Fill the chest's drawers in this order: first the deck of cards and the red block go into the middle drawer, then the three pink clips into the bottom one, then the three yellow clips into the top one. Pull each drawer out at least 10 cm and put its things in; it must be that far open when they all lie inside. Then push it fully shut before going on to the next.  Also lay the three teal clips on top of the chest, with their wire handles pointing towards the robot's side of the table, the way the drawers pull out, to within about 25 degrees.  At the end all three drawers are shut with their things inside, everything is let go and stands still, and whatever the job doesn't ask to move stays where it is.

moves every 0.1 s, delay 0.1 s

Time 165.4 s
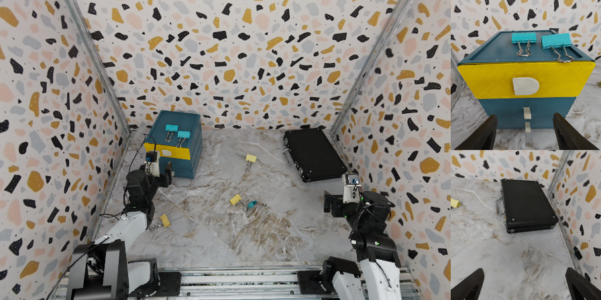C548 R605671351513547587598484493089 L444676384514520597599501486062

L502497507
L502496507
L502492506503500499500
L502488504504500499500
L502486504505500499500
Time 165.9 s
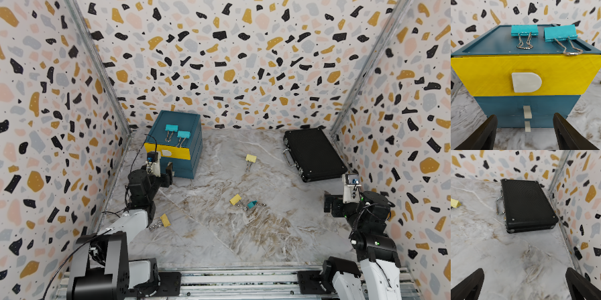C548 R605671351513547587598484493089 L444679386514522597599500486062

L502486504505500499500
L502486504505500499500
L502486504505500499500
L502486504505500499500
L501488503504499499500
L500490503503499499500
L500490502503499500500
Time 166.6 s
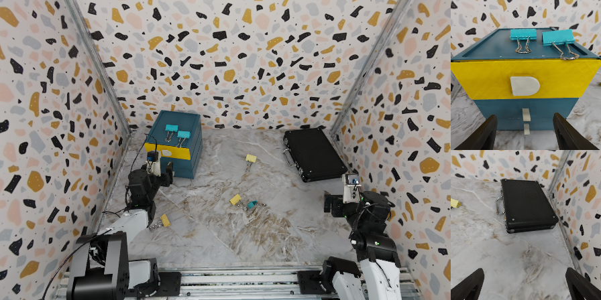C548 R605671351513547587598484493089 L445678386514521597599500485062

L500490502503499500500
L500491502503499500500
L499491502503499500500
L499491502503499500500
L499491502503499500500
L499491502503499500500
L499491502503499500500
L499491502503499500500
L499491502503499500500
L499492502
L499495501
L500497500
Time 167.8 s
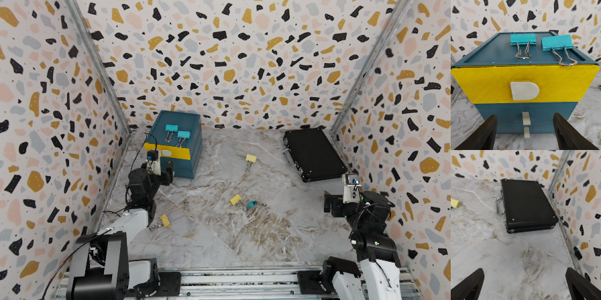C548 R605671351513547587598484493089 L445676387514518597599501486062

hold
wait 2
L501497508
L502496516
L503498523
L504503524499500499500
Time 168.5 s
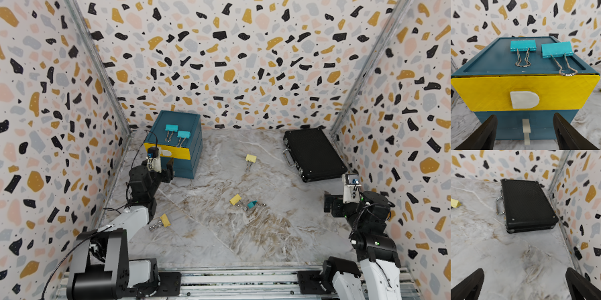C548 R605671351513547587598484493089 L446673391514517598599501486062

L503506519
L502504514
L500502508
L500502504
L500504502499500500468
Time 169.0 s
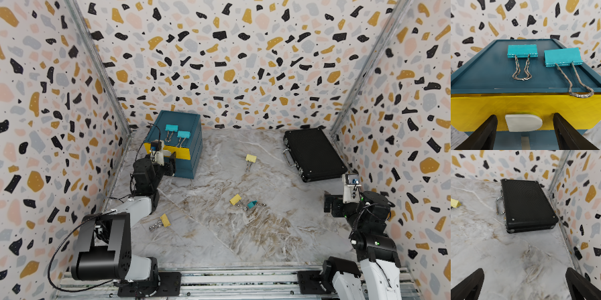C548 R605671351513547587598484493089 L447674396514517598599500486062

L500505501499501500468
L500505501499501500484
L500505501499501500493
L500505501499500500493
L499505501499500500493
L500505501
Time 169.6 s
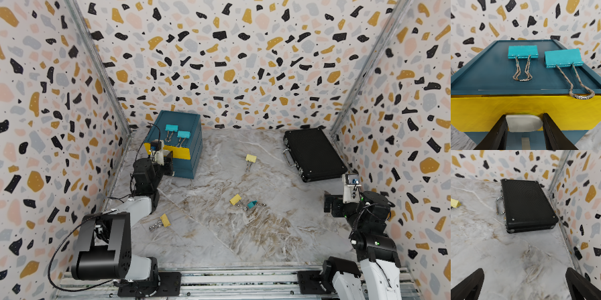C548 R605671351513547587598484493089 L447674396514517598599500486037

L500505501
L500505501
L500505501
L500512492494501500490
L499518483490501501490
L498519472488501501490
L498520463486502501490
L498520459486502501490
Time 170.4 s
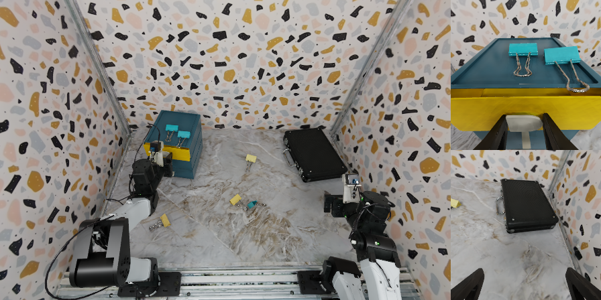C548 R605671351513547587598484493089 L446673391514520597599500486038

L498521459485502501490
L498522460485502501490
L498523459485503501490
L498524459484503501490
L499526458484503501490
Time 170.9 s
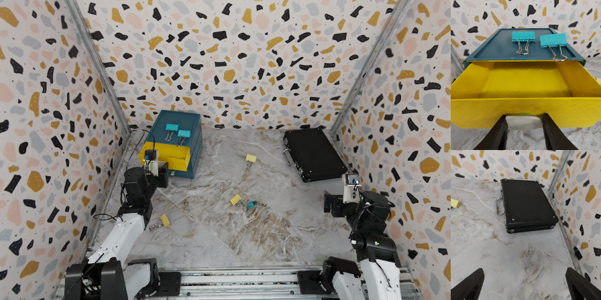C548 R605671351513547587598484493089 L444672378514528595599500486038

L500527458483503501490
L500529457483503501490
L500529457483503501490
L500529457483503501490
L500527461484503502490
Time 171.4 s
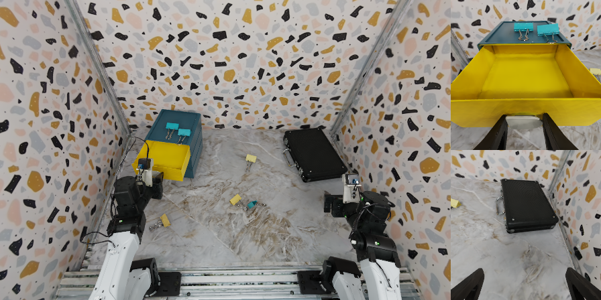C548 R605671351513547587598484493089 L442671365513533593599500486038

L499525464485502502490
L499522471487502502490
L498517477489501502490
L499516484490501502490
L500515489492501502490
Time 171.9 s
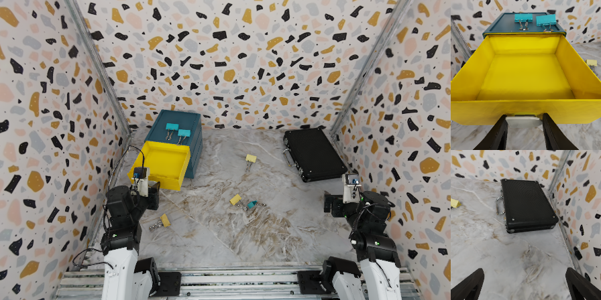C548 R605671351513547587598484493089 L441671357513538592599500486038

L501514491493501501519
L500512493494501501519
L500508495496501501514
L500506495497501501500
L500505496497501501500
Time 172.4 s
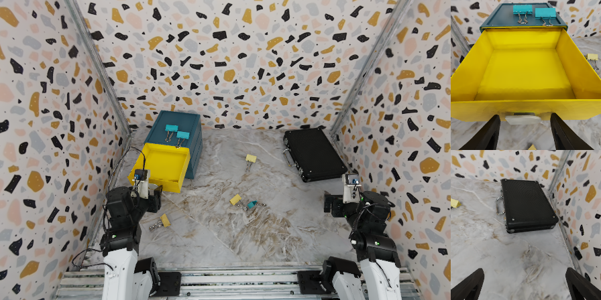C548 R605671351513547587598484493089 L441674356513541590599500486056

L500505496497501501500
L500505496
L500505496
L494508486494496499500
L488511475490491497500
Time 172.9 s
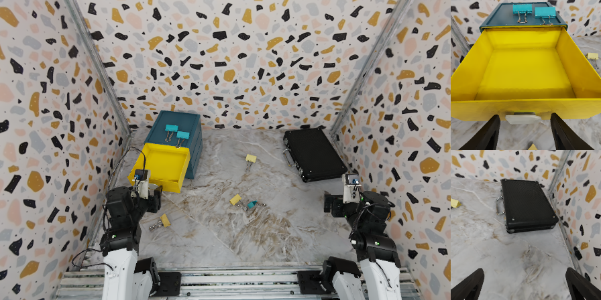C548 R605671351513547587598484493089 L441674355512542590599500486056

L495506471490488496500
L507502472491488495500
L524508479489487495512
L529519484485482496512
L516523488485479498507
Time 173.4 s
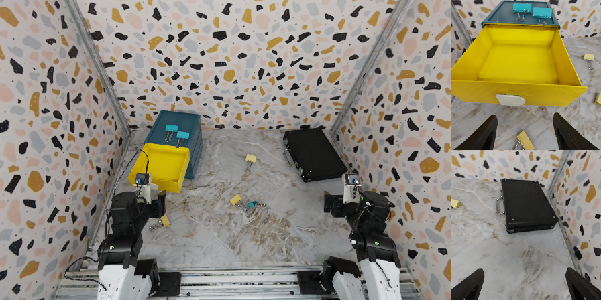C548 R605671351513547587598484493089 L452672348512547587599495489067

L505521492485472500507
L500516495487469500506
L511512495490474500500
L514512495490475499500
L515512495490476498500
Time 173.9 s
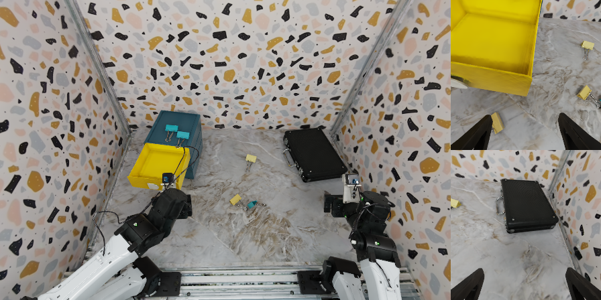C548 R605671351513547587598484493089 L466677347500563578599492507073

L518511495490477496500
L508508495493482498500
L508511496493483499500
L512512497491483500500
L522515499489483501500
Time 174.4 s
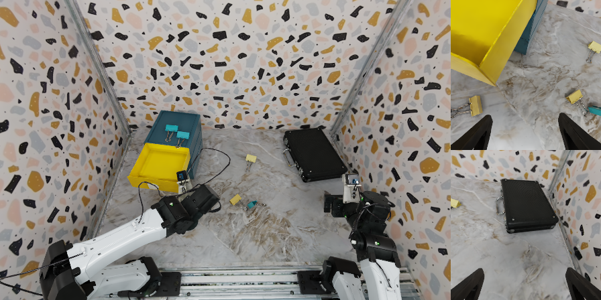C548 R605671351513547587598484493089 L478680348491572569595486527073

L524519501487483502500
L521521502487483502500
L520522502486483503500
L521524501484484504500
L521525500483485504500
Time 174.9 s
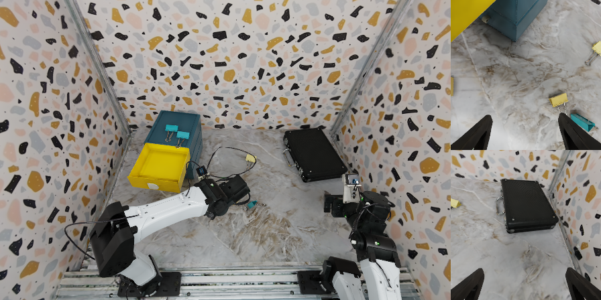C548 R605671351513547587598484493089 L495686355482580558588486546073

L518525499483486505500
L516524498483486506500
L515524499483487506500
L516523500483487507500
L503519494485490508500
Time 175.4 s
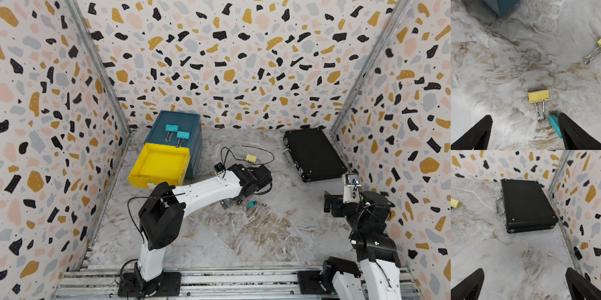C548 R605671351513547587598484493089 L513693361479587544579488560073

L502518496487492507500
L500517496489494507500
L505516501490494506500
L502517501491495506500
L494516497490496508500
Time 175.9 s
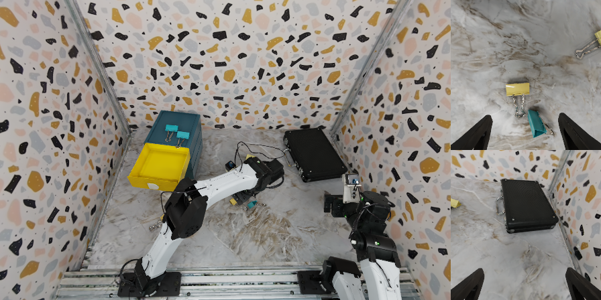C548 R605671351513547587598484493089 L524697366481590538574487566073

L486518494491496509500
L482519493491497510500
L480521492491497510500
L481520493491498510500
L482518493492498509500
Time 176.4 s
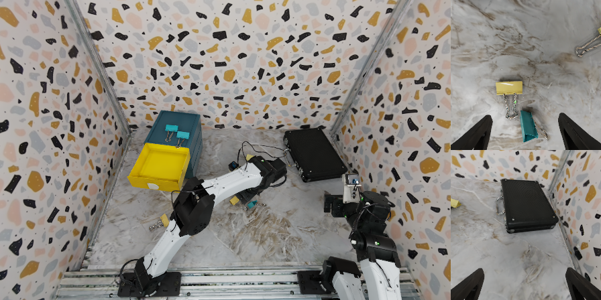C548 R605671351513547587598484493089 L525701368480591535572489568073

L482517493493498509500
L480517492493498509500
L479518491493499510500
L479518491492499510500
L479517490492499510500
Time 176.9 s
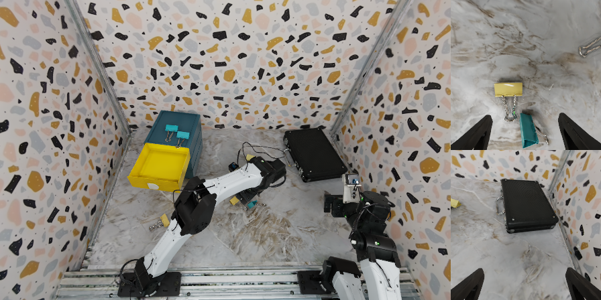C548 R605671351513547587598484493089 L525702368480592535572489569073

L479515490493499510500
L479514490493499510500
L479514490493499510500
L479514490493499510500
L479514490493499510500
L479514490493499510500
L479514490493499510500
L479514490493499510500
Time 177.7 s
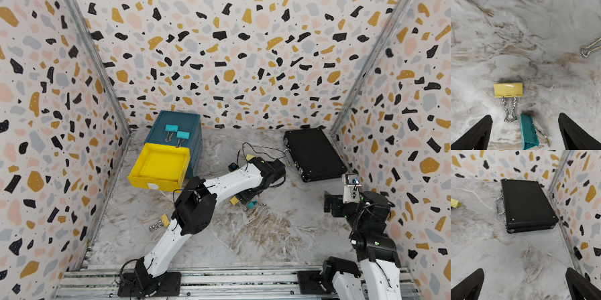C548 R605671351513547587598484493089 L525703368480592534572490569073

L480512490493499509500
L484508492494499508500
L489503494496500505500
L493500495497500503500
L495498496498500503500
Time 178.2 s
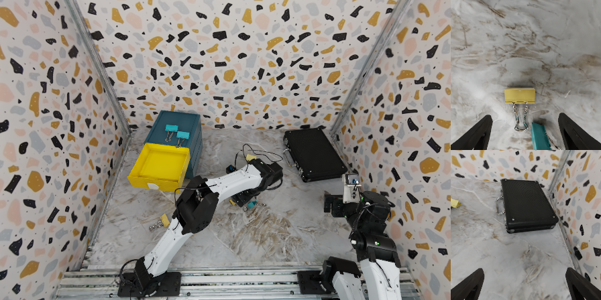C548 R605671351513547587598484493089 L521706367474592530571497570073

L495498496498500503500
L495498496498500502500
L496498496
L496498497
L496498497
L496498497
L496498497
L496498497
L497498497
L497498497
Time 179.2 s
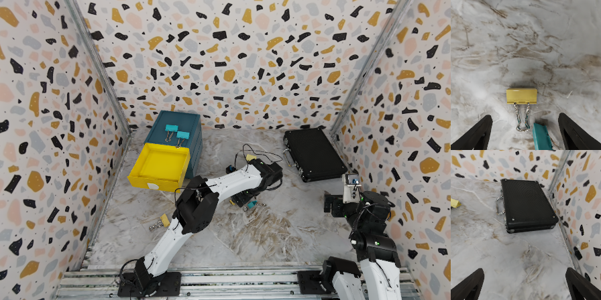C548 R605671351513547587598484493089 L520707366473592529571499570073

L498498498
L499498498
L499498499
L503505503501503499500
L506511507503505497500
L502521507502506498500
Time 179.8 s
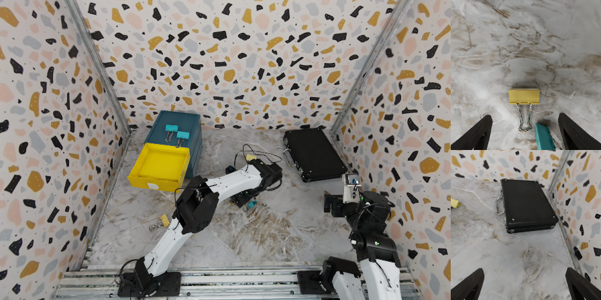C548 R605671351514547587598484493089 L520709366472592528572501569073

L499525507502506498500
L500520508503505498500
L502514509503504498500
L506507510504503497500
L505506509504503498500
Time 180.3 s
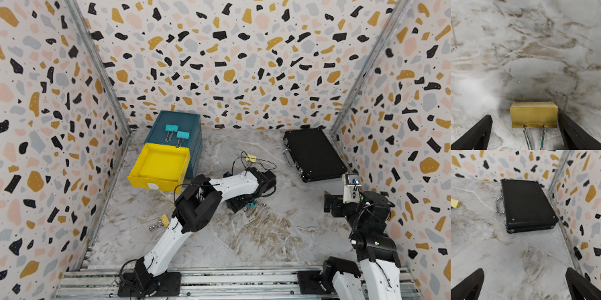C548 R605671351514547587598484493089 L517719366471592528574503567073

L501508507503503499500
L500508506502502500500
L501504506
L501502506
L501502504502502500460
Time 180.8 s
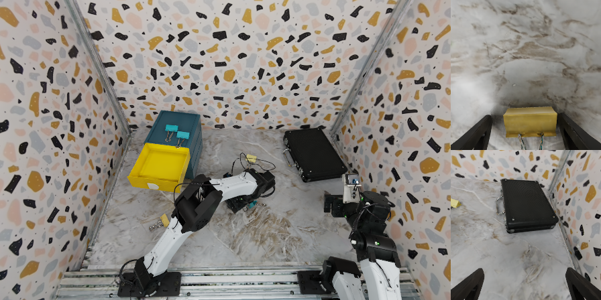C548 R605671351513547587598484493089 L517721367472592529575502566073

L501502503502502501460
L501501503501502501460
L500501502501502501460
L500501502501502501460
L500501502501502501460
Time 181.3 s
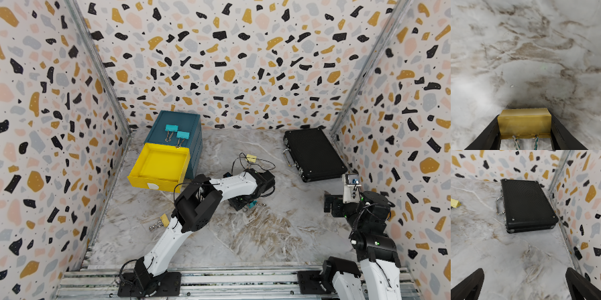C548 R605671351513547587598484493089 L517721367473592529575501566049

L500501502
L500501502
L500501502
L500501502
L500501501
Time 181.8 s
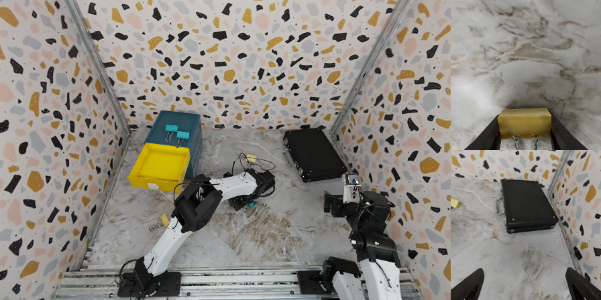C548 R605671351513547587598484493089 L517721367473591530576502565049

L500502501
L498493498499501502490
L495484495497502503490
L492464497498505502490
L491444500499508500490
L480429500500512498490
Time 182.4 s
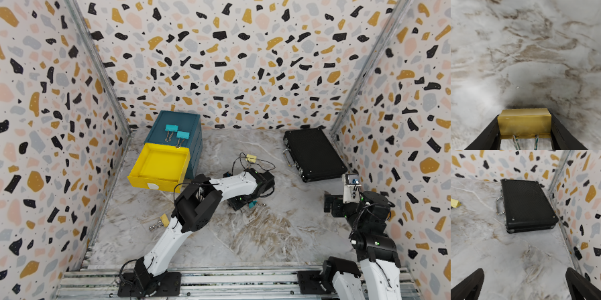C548 R605671351514547587598484493089 L514719366469591528578508562049

L469417500501514496490
L459418495500516497490
L454427491498517500490
L455436489497519501490
L456439488496520501490
